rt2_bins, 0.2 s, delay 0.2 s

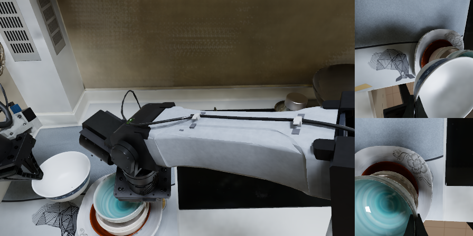R 222 59 112, 30 7 -95, 0 -100 -8, 3. L 232 273 168, 15 -33 -93, 1 -94 34, 3. Camera -64 -11 569, 75 0 -66, -2 -100 -2

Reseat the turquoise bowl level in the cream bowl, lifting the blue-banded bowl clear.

0 127 128 123 130 131 129 255 128 128 128 128 128 128 255
